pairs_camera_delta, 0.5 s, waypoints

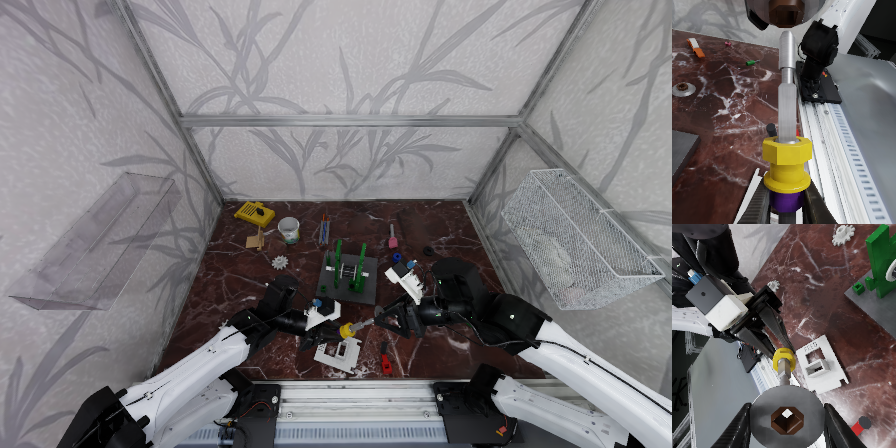R 109 209 551, -82 28 49, 49 -9 87, 50. L 7 274 608, 92 33 22, -4 63 -78, 22. Camera 800, 0 -64 -77

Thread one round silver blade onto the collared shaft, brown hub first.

R: position x=-8 y=+4 z=+4 rotation rx=-0.4 ry=+0.4 rz=+0.1 grip=-11 | L: position x=+0 y=+0 z=+0 grip=-11
